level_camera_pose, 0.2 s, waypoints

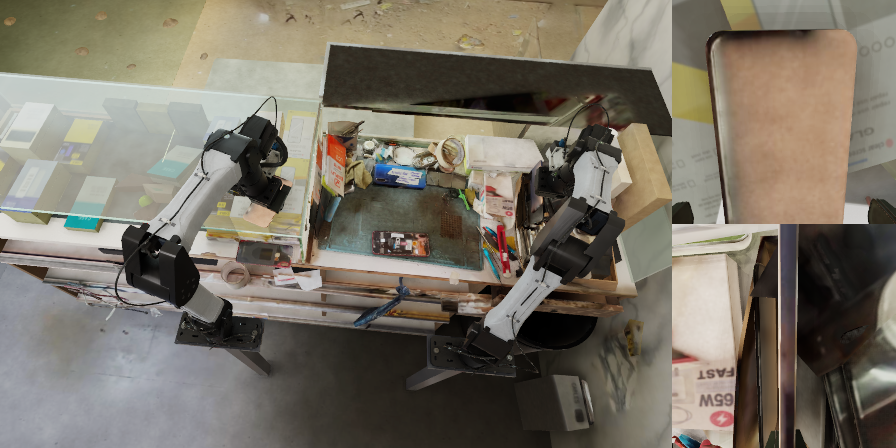R 571 866 553, 5 97 25, 98 0 -18, 6. L -156 797 480, 7 98 16, 91 0 -41, 89. Camera 982, 2 89 46, 100 -2 0
R643717388505597525598500482006 L461699370507598516591500459089

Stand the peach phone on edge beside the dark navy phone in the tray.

R643722386501597524598504482000 L461702369506599515591500459090
